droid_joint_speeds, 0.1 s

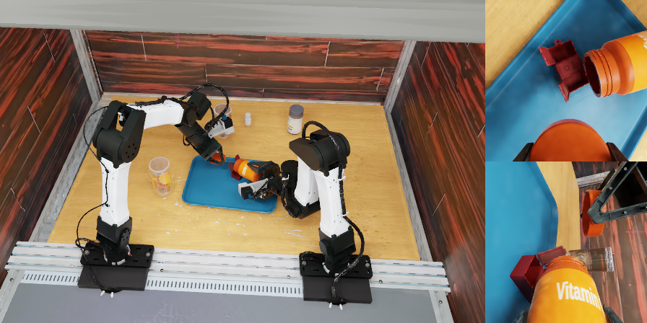R joints 32 112 16 83 -17 -82, 296 -61 75, 63 75 -22, 29 4 96, 54. L joints -28 109 78 -43 26 22, 332 52 97, 3 -51 -86, -80 -52 28, 53. Camera -606 -72 1093, 68 3 -73, 5 -100 1

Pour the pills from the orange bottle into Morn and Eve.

[0.01, -0.03, 0.02, -0.09, 0.00, 0.68, 0.53, 0.00, 0.00, 0.00, 0.00, 0.00, 0.00, 0.54]
